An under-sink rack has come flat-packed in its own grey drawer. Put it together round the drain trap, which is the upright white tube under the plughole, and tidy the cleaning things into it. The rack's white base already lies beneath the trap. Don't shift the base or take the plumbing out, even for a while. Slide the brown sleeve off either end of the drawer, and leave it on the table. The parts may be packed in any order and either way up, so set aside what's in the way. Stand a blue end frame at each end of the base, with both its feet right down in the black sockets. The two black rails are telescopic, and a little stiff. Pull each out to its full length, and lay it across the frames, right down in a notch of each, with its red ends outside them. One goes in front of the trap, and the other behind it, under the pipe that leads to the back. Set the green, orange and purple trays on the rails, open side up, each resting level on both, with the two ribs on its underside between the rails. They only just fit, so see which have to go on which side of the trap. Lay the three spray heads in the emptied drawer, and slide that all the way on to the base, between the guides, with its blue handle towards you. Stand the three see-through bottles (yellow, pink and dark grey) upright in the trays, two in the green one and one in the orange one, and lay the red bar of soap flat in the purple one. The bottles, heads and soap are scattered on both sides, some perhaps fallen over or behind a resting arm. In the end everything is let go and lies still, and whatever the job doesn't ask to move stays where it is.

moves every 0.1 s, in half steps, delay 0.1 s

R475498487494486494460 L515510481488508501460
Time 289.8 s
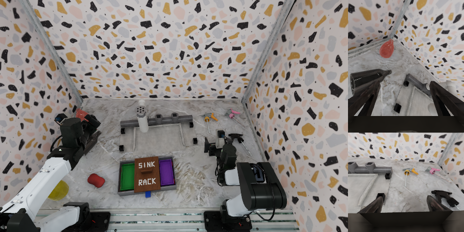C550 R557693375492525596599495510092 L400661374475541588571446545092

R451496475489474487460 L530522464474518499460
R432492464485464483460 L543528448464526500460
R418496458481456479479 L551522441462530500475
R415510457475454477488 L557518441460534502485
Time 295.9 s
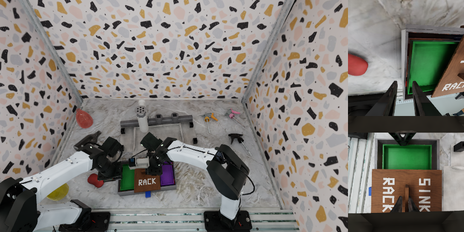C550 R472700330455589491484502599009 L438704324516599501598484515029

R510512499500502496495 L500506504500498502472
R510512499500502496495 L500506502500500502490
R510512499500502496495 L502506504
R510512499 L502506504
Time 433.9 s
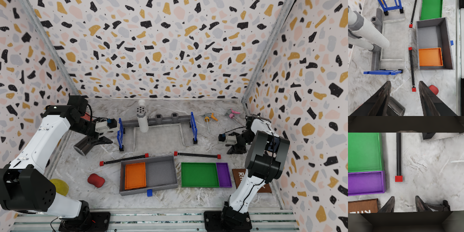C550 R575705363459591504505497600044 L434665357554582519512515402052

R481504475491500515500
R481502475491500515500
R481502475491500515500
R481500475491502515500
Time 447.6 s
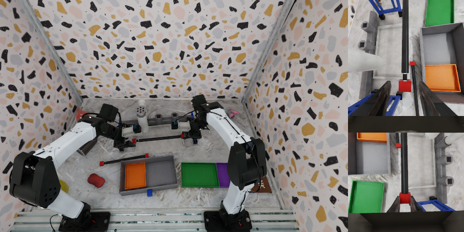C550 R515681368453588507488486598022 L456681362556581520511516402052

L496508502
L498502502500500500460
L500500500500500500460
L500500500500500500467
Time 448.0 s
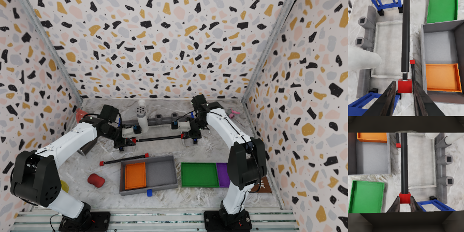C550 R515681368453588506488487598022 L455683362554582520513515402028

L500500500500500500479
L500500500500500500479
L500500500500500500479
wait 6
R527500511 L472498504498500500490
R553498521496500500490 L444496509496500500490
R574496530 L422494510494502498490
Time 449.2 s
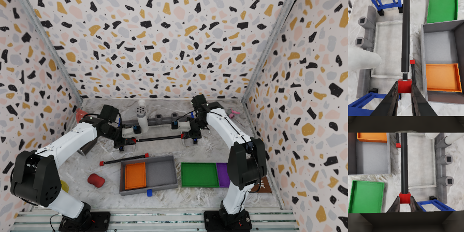C550 R516680369453588507488486598022 L455683362555582520513515402022

R584500535492498500490 L406492511492502500490
R580510532488496501490 L404496505488502501490
R578514526486496503490 L406496499486500501490
R579516524484496501490 L408496495484502501490
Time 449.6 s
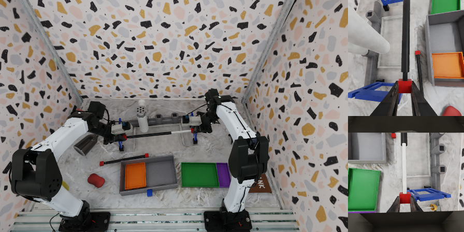C550 R530678376454588508489485598022 L441682367555581520512516402022

R581516520484498501490 L411492493484502501490
R557516511486496501490 L437492487486502501490
R540520502486496501490 L455496482486502501490
R530520496486496501490 L467496478486500499490
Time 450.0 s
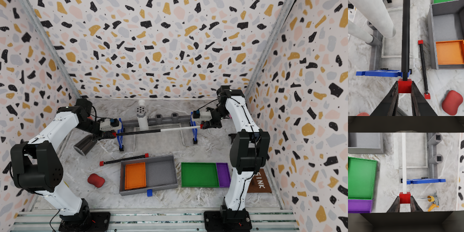C550 R541677381454588506489488599022 L429681370555582518512514402022

R520520499488498501490 L475496483490500499490
R518520499492498500490 L477496485492500500490
R515526515494498500490 L480502503492500502490
R512530529 L481504519494500502490
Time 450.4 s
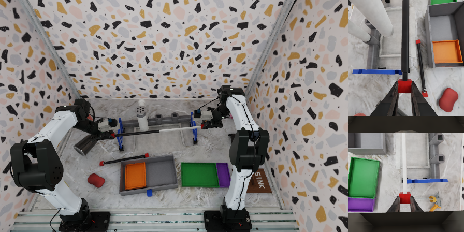C550 R541677380453588502488491599022 L428681369556581515512510401022

R510532539 L482508529
R510532528 L483506515494498502490
R509530524 L485504511494498502490
R507526522 L487500511
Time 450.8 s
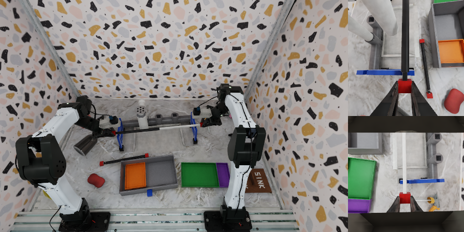C550 R540678385452588502488491599022 L428683373556581515511510401022

R507528526 L487502513
R505530524496498496490 L487504511494498502490
R505532520494498496490 L488506509494498502490
R503530520494500496490 L488504509494498502490
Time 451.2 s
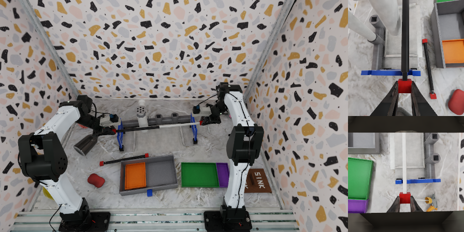C550 R540678388452588503488491599022 L428683376556581515511511401022

R503530518494500496490 L490504507494498502490
R503528512494500496490 L490502503494498502490
R504528508494500496490 L490502497494498502490
R504528506494500496490 L490500497494498502490
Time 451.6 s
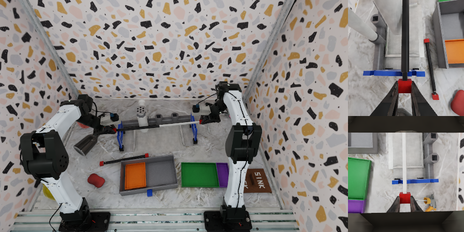C550 R540679390452588502488491599022 L428684378556581515511510401022

R504528506496500496490 L490500497494498502490
R504528506496500496490 L490500497494498502490
R506528506494500496490 L490500497494498502490
R506526506 L490500497
R506522506 L492500496
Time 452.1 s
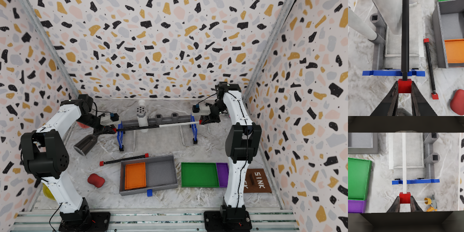C550 R540680390451587501488492599022 L427684378556582514511509401022

R506514506 L494496498
R508506504 L496492500
R510504501502500494490 L498492500
R510504501 L498494500
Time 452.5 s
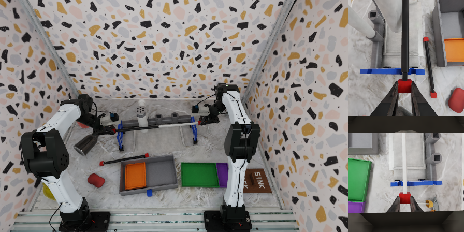C550 R539681390451587499488494599022 L427684378555582513512508401022

R510504501 L500496500
R510504501 L500496500
R508504502 L500496500
R508504500 L500496500
R508504500
R508504500
R508504500
R508502500
R508502500
R508502500
R508502500
R508502500
R510504497 L504496496
R512506497 L510496491
R512508495 L513498487
R514508493 L513496487
R514504495 L513494489
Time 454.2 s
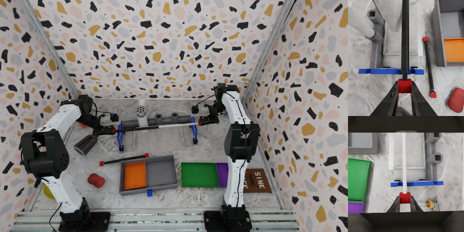C550 R539682390451587499487494599022 L427685377555583512512507401022

R512498497 L514490495
R512498497 L512488495
R512498497 L512488495
R512498497 L512488495
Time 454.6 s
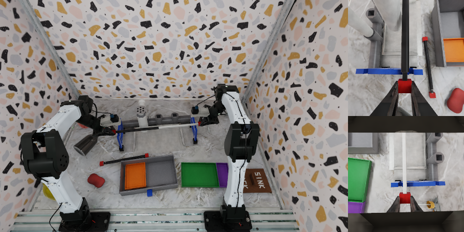C550 R539683390451587499487494599022 L427685377555583512512507401022

R512496497 L512490495
R512496495 L512492497
R512496495 L510496499
R510496497 L508498502
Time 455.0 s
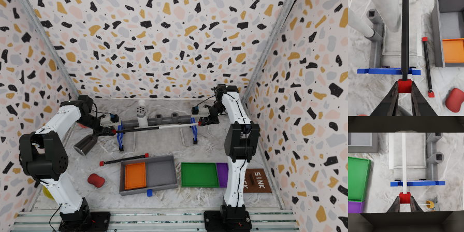C550 R540683390451587499487494599022 L427684376554583513513507401022

R506496500 L506498502
R504498500
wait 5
R500500500500502500514 L500500500500502500514
R500500500500502500506 L500500500500502500506
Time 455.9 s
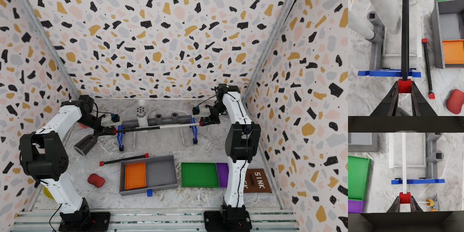C550 R541683390453588500487493599022 L428684376555582513512508401022

R498498500500502502505 L498500500500502502505
R468484494497498516500 L494506500
R447480489497494522500 L494506500
R443480489497494524500 L494506500
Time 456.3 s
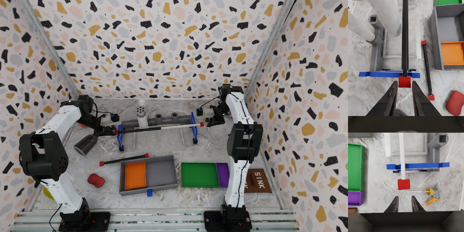C550 R549685391463593503490493599028 L429683376557581513512508401028

R449480491497496524500 L494506502
R460480492497498522500 L494506502
R472482496497500520500 L496506502
R478484499499500516500 L498506500
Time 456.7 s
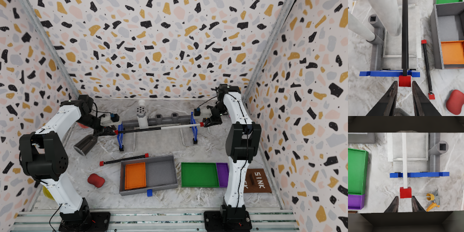C550 R544685390459591500488494599028 L429683376556582513512508401028

R484488501501500512500 L498506500
R490494503500500508500 L500504500
R496500502
hold
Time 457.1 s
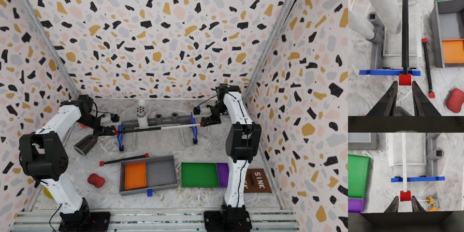C550 R542683390453588500488493599028 L428683376555583514512508401028

hold
R502502502
R504504502
R504504502
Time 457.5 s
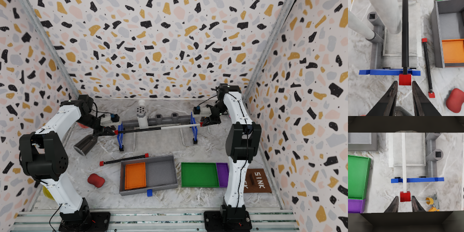C550 R542682390452588501488493599028 L428683376555583514512508401028

R502504500
R502504500
R502504500
R502504500
R502504500
R502504500
R502504500
R502504500
R502504500
R502476500504500498518
R502448500508500498518
R502450500508500500510
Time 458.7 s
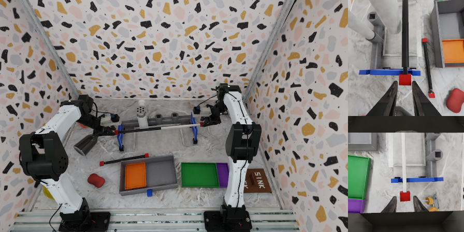C550 R542681390453588501488492599040 L428683376555583514512508401028

R502466498
R501488490
R500492492
R500492496
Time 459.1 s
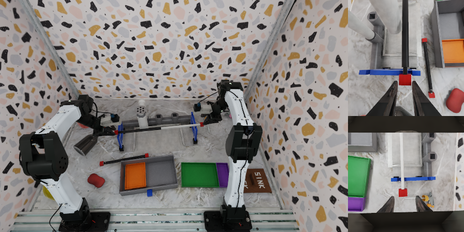C550 R542677391453588503488490599045 L428683376555583513512508401028

R500492496
R500492496
R500492498
R500492498
R500492498
R500492498
R500494500
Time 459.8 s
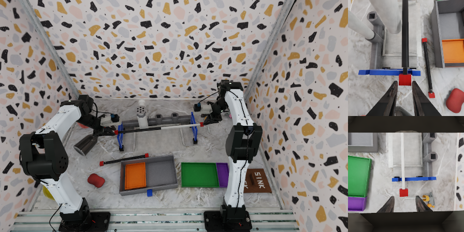C550 R542677390453588503488490599045 L428684376555583513512508401028

hold
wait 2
R508520502495500510500 L506506500
R514534501491498519500 L510510501
R510538499489498521500 L510512499
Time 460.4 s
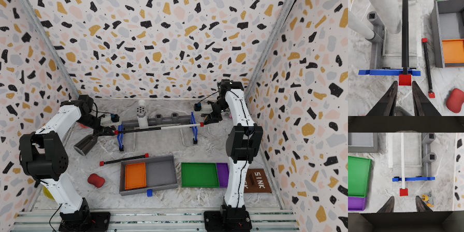C550 R542676390452588504488489599045 L428684376555583513512508401028

R504550500489498519500 L510512497
R492558500489496517500 L508510496
R488558503489496515500 L506508496
R486550509493496510500 L504508496
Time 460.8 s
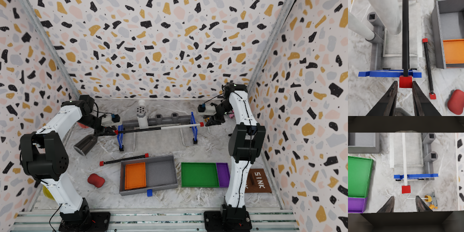C550 R545679389446584502489491599045 L429684376555583514512509401028

R482546509494498508500 L504508496
R482548507494498506500 L504506496
R484546507494500506500 L502504498
R484534509496498506500 L502502498500498498473
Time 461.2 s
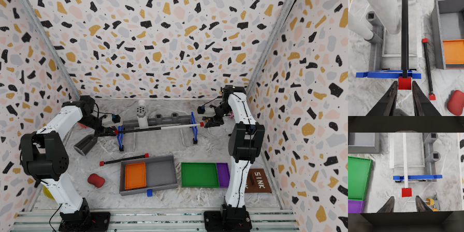C550 R544682389445583501488491599045 L429685376555583513512508401028

R484528507496498506500 L500500498500498500473
R486524505494498506500 L500500498500500500479
R486524505494500504500 L498500498500500500479
R486524503494500504500 L498494498500500500479
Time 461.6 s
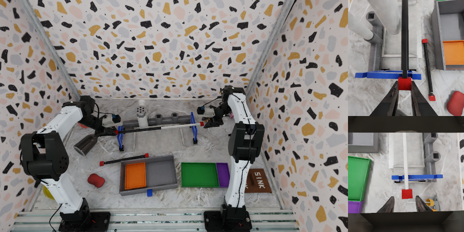C550 R544683390445583501488491599045 L429685376555582513512508401022

R488524503494500504500 L498488498
R490524503494500504500 L500488498
R494522502494500504500 L500488500
R496516500 L498488500
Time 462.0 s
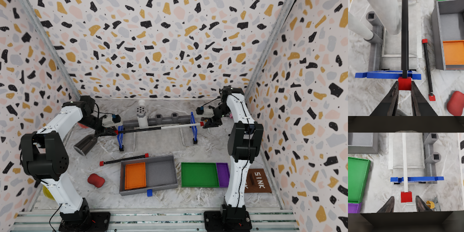C550 R542685390444583500488491599045 L429685376555582513512508401022

R498506498 L498488500
L498488500
R500496500 L498488500
R500496500 L498488500
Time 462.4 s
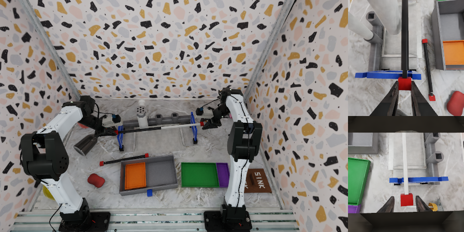C550 R542686390443582499488493599045 L429685376555582513512508401022

R500496500 L498488500
R500496500 L498488502
R500496500 L500490506
R500496500 L500492506
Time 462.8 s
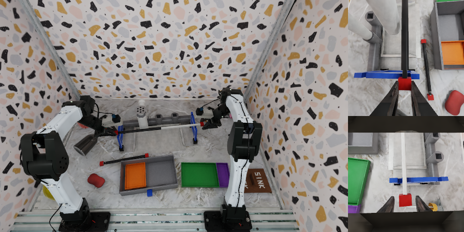C550 R542686390443582499488493599045 L429684376555582512512506401022

R500496500 L500496504
R500496500 L500498502
R500496500 L500498502
R500496500
R500496500
R502496500
hold
R500496500
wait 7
R500498500500500500460
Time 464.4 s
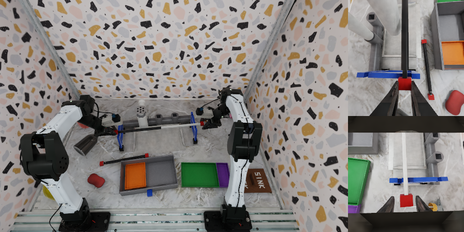C550 R542686390443582499488493599045 L429684376555582513512507401022

R502498500500500500460
R500498500500500500475
R502500500500500500479
R502500500500500500479
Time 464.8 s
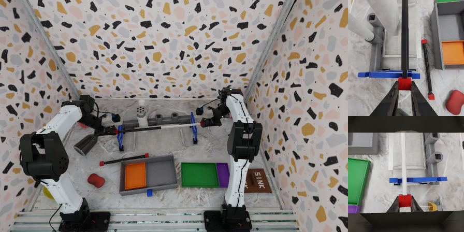C550 R542686390443582499488493599022 L429683376555582513512508401022

R502500500500500500479
R500494500
R500488500
R500490498
R500494498
L498504498
L498504498
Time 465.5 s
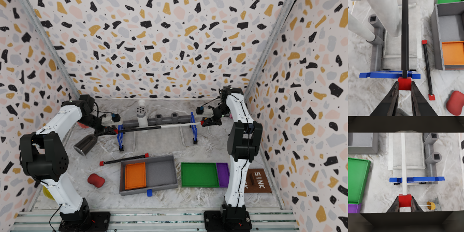C550 R542685390443582500488492599022 L429683376556582514512508401022

L498504498
L498504498
L498504498
L498504500
L498504500
L498504500
L498504500
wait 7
R496500500 L494504498
R492498500 L488502499
R490498501 L484502497
R488496501 L484502499
R490496501 L484502499
R492496500 L486502501
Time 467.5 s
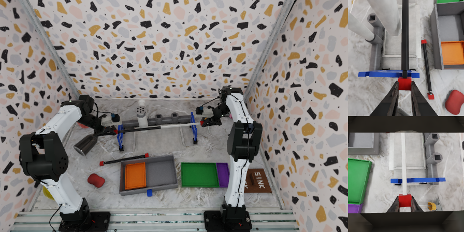C550 R541684390443582499488493599022 L429683376556582513512508401022

R494498500 L490502501
R496496502 L490502501
R496498502 L490502501
R496498502 L490502501
R496498502 L492502500
L494502502
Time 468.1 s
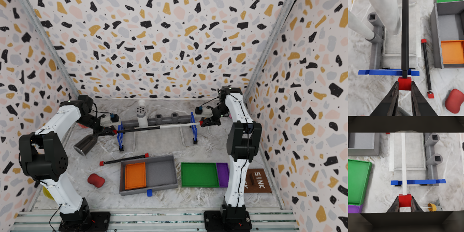C550 R540684390443582498488493599022 L428683376556582513513508401022

hold
R504500502
R504500502
hold
hold
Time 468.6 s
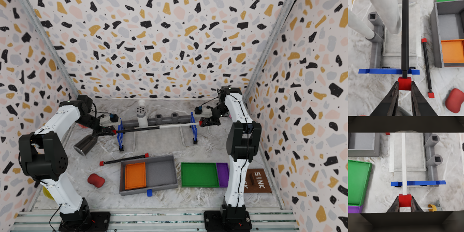C550 R540684390442582498488494599022 L427683376556582513512508401022

hold
hold
hold
R502496502
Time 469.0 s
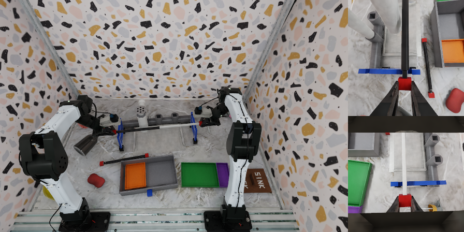C550 R540685390442582498488494599022 L427684376556582513512508401022

R502496502
R502496500502500498514 L502498500500500500514
R502496500502500498506 L502498500500500500506
R502496500502500498505 L502498498500500500505
L506496500
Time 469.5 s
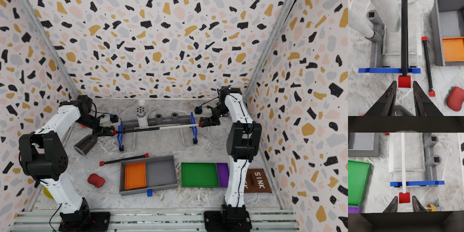C550 R540684390442582499488492599030 L427684376554583513511509401029

R502506498 L506496500
R502508498 L506496500
R502508498 L506496500
R502508498 L506496500
R502508498 L506496500
R502508498 L506496500
R502506498 L506496500
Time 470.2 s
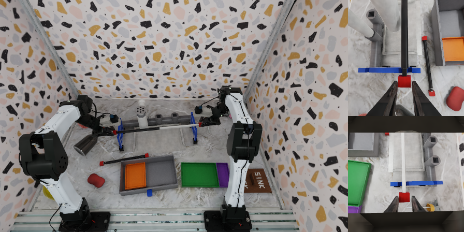C550 R540683390442582500488491599028 L427684376554583513511508401028

R502506500 L504496500
R502506500
R502504500
R502504500
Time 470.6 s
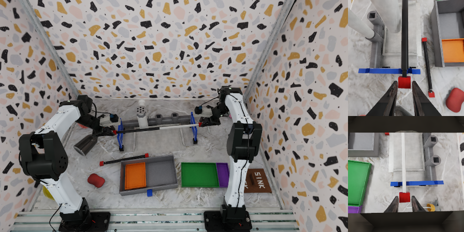C550 R540683390442582500488492599028 L427684376555582513512508401028

R502504500
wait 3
R500512500 L500506500
R500520500 L500512500
R500518500 L500512500
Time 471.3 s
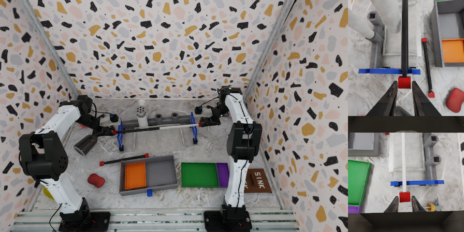C550 R540684390443582499488492599028 L427684376555582513512508401028

R500512504 L500512498
R500504502 L500510498
R500502498 L500510498
R500502494 L500510498
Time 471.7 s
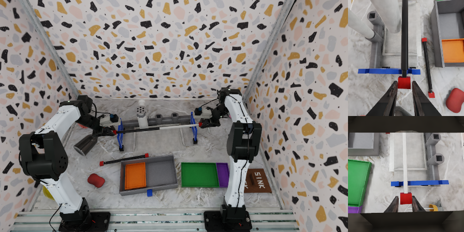C550 R540686389443582498488494599028 L427684376555582513512508401028

R502496494 L500510498
R502490494 L500508498
R502484494506500500500 L500506498
R500478494508498500500 L502502496
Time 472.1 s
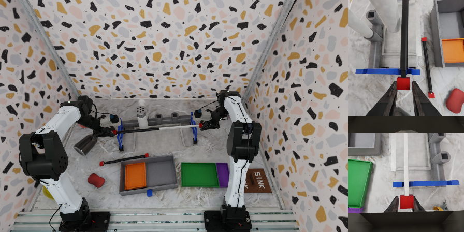C550 R540689387443582496488497599028 L427685376555582513512507401028

R502476492510498499500 L502502492
R501478490508500500500 L501498490
R501480490508500500500 L501496488
R502480492508498500500 L501490488
